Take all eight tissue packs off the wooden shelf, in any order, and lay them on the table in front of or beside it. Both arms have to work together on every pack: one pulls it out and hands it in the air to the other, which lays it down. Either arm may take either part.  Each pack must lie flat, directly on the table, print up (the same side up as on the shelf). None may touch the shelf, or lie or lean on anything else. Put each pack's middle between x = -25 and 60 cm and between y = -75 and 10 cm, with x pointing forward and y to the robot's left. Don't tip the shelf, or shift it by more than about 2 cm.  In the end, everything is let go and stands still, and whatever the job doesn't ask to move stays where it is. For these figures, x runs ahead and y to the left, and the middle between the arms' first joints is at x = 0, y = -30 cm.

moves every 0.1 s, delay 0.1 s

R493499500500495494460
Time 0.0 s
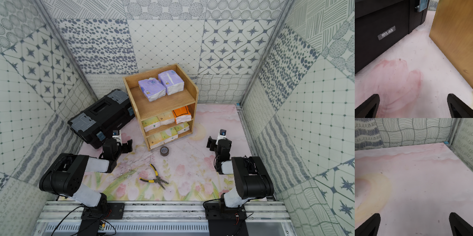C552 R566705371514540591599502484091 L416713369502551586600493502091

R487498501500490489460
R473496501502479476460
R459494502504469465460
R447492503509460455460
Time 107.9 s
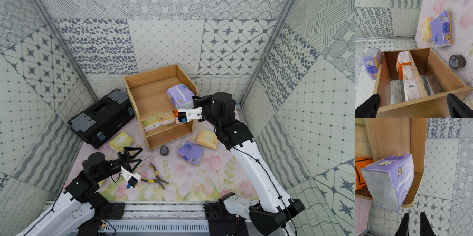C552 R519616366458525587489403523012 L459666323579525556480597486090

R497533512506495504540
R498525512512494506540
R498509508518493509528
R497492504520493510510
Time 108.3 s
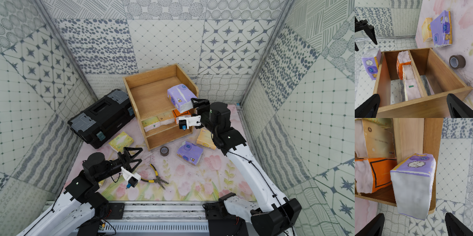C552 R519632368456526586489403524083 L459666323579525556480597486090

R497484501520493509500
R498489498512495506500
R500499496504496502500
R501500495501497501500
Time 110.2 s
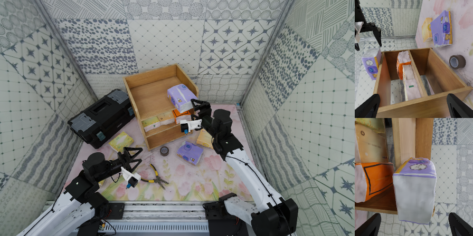C552 R519633368449513585494401512089 L459666323579525556480597486090

R489502522499506499500 L537469516503508495500
R485501531498508499500 L551448525507510491500
R485495530499508499500 L560430530511511487500
R490490526501508500500 L562423530513511484500
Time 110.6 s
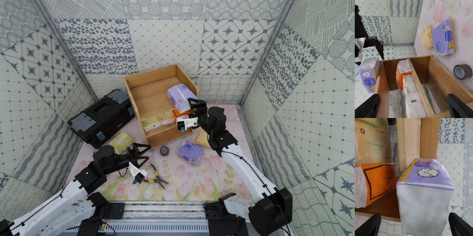C552 R515637374452517586492401515089 L470663328584527548477596486090

R496489517501507501460 L552437524511507485500
R498490510501505501460 L541450519510504487500
R499492506501504501460 L523475510504501493500
R499501505498503501460 L510494507498500498500
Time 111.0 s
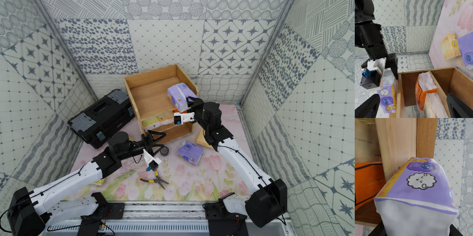C552 R514633378455515588493401513057 L486651335590516541485599495090

R498498504499502501460 L502497505498498499500
R497495503500502502460 L501496504
R501489495501502502460 L501496504
R505484487 L501496504
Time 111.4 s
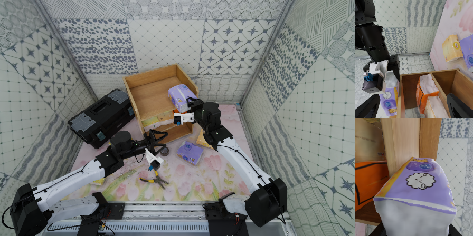C552 R514635379456517588492401515056 L488651335590516540485599495090

R513480471 L501496504
R519477458 L501496504
R523482449 L501496504
R524490448 L501495504
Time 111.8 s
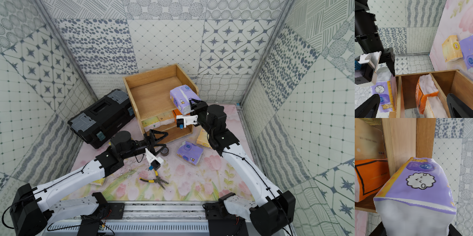C552 R517631372457516589492401515056 L488651335590516540486599494090

R519505455499499500490 L501495503
R514514461498497499490 L500497502
R501527466500490500490
R489534468503483501490
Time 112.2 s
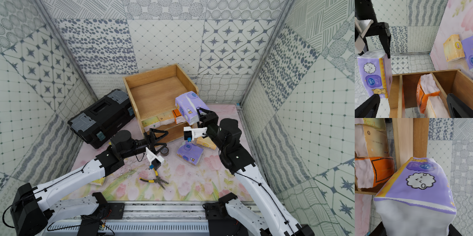C552 R524628355456513589494401511056 L489650336590515541486599494090

R480537467506477503490
R474530466510472505490
R475512470512475507490
R478499475513478507490
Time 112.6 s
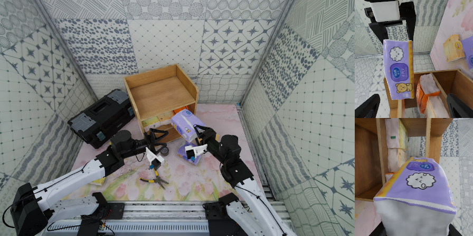C552 R521648344439515578492401513056 L489650336590515541486599493090

R484493484509485505490
R491498490503491502490
R495498495501496500490
R498497498
